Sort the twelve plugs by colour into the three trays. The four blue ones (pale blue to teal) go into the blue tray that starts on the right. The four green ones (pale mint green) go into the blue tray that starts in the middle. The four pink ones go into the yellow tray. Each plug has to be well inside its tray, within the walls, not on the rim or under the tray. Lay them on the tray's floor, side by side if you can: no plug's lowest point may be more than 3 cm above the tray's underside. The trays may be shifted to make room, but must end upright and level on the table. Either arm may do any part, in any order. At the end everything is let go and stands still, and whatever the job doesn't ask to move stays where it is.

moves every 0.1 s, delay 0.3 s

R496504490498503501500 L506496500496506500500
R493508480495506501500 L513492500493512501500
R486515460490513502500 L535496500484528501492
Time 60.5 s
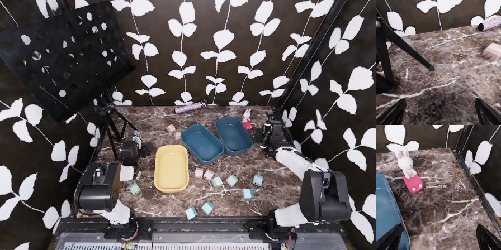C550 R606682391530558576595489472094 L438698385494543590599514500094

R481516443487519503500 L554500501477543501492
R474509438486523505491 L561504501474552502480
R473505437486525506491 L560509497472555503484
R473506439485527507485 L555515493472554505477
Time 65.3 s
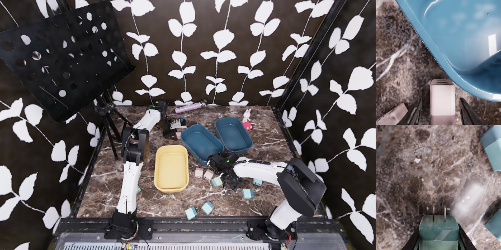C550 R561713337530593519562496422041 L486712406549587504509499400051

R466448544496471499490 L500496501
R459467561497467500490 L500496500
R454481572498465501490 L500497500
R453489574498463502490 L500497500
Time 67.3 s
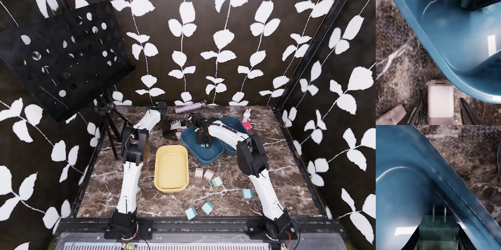C550 R528712395507595530600494496041 L486712405549587503509499400051

R488499505502497505490
R489499505502497504490
R492500503501498503490
R495500502
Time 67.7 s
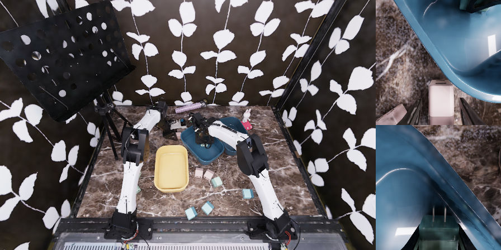C550 R527713396506595531600495497041 L486711405549587504509499400051

R497501501
hold
hold
hold
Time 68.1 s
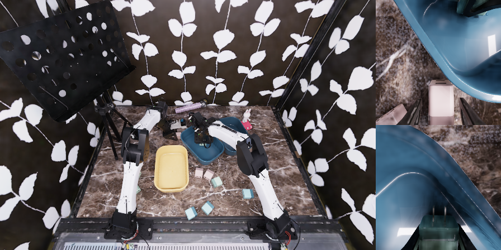C550 R526713397502595532600498498041 L486711405549587504509499400051

R500498501
R500498501
R500498501
R500498501
R500498501
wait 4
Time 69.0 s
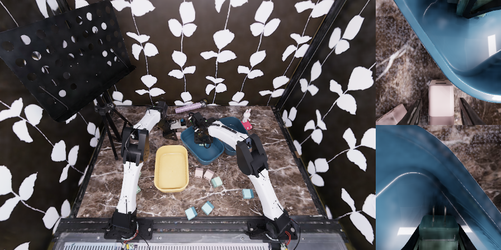C550 R525713397502595532600498498041 L486711405549587504509499400051

hold
R501499499500500500514 L500500499499500500460
R501498499500500500509 L500499499499500500460
R501485497499498500508 L500499499499500500468
R501472496499496500500 L499499499499500500473
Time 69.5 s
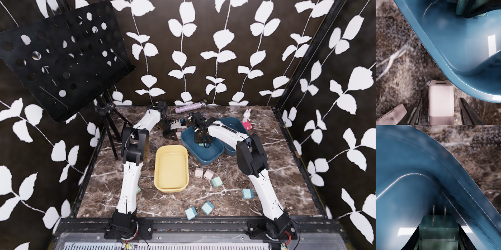C550 R525713397502595532600499498041 L486711405549587504509499400042

R504457490500488500500 L493487500499497501473
R508447484500480500500 L487475501499494501473
R514443473504474502500 L477457504500477501490
R520442468508471505500 L468442507502461501490
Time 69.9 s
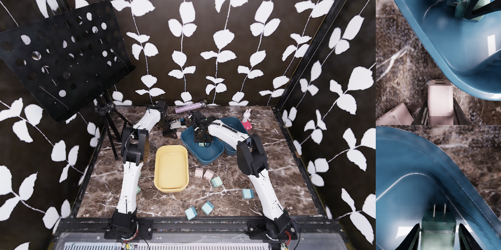C550 R525710397502595531600498500050 L486710405549587503509499400028

R526455458508467505500 L465438497503449501490
R525465457509463506500 L468443491505444501490
R528479449508457506507 L474463477503441500490
R530486441508452505507 L476479470502438500490
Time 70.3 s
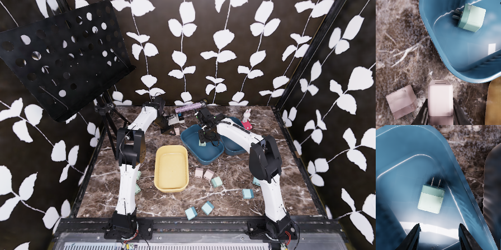C550 R529699390496595531598498519050 L484701404548587509523497403028

R535491432506448506508 L482494463502437499490
R536493426505445507505 L484500461504436499490
R536496423505445509506 L486508464506437498490
R536500420504444510500 L486514467508438498490
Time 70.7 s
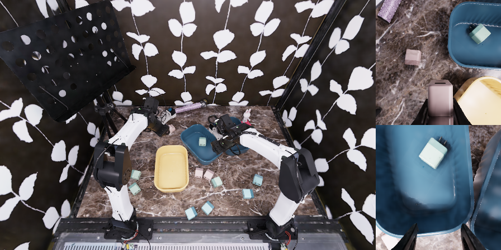C550 R545692370480594529582500557057 L475683390533588535574499433028

R535503418503446510500 L489533476507442499490
R534505418502449510500 L490549482506446500490
R531506421502454510500 L490554494505456501490
R530508423502459509500 L491554501504465502490
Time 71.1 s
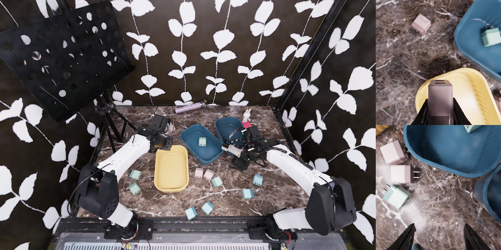C550 R561691350464591519548501588063 L476685372513588547598497478028

R524511435501468508500 L491544507504477503490
R518514446501476507500 L492536507504486504490
R505518463499485506500 L491526505504492504490
R496522476498492505500 L491521503502496505490
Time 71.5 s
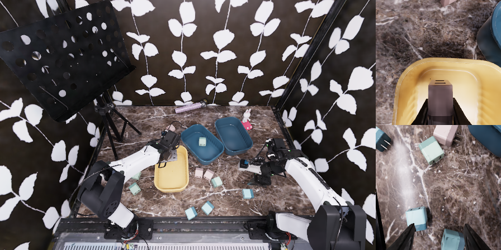C550 R576693332456589507515500599063 L477701365496589546599497514028

R491516485498496505500 L490517503502497505490
R492509491499498505500 L490514503502497506490
R492503493500499505500 L490513502501497506490
R492502492499499505500 L489512502501497506490
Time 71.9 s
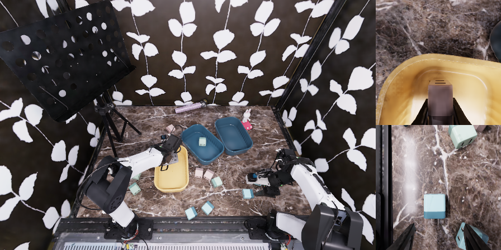C550 R581698323454589501502500600063 L477706366494589546598496521028

R492502491498499505500 L489512501501497506490
R491502490498499505500 L489512501501497506490
R493501491498500504500 L490510501501498505490
R494499494499500503500 L493506502501498504490
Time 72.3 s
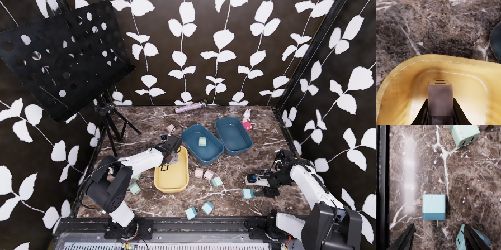C550 R581700323454589501501499600063 L477707366494588547598496521028

R496498496 L496501502
R498498497 L499499502
R499500497
R499500497
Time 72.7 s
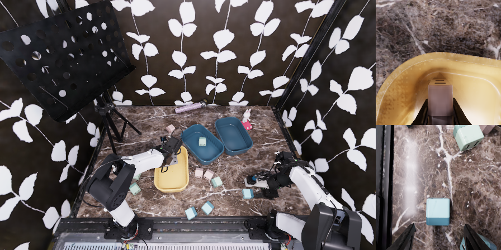C550 R580701322451587501501500600063 L475710366489588547597500522028

hold
hold
hold
hold
